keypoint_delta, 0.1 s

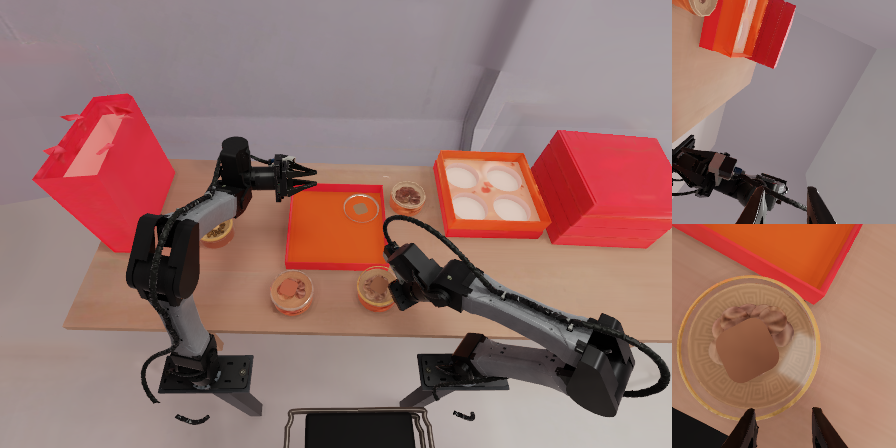R 181 812 356, -17 91 38, 88 -3 48, 36. L -41 645 569, 100 4 7, 1 -93 37, 27. Camera 909, 2 83 56, 100 -3 0

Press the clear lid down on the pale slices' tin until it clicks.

R497500503500498500489500496 L500500500500496502500504498
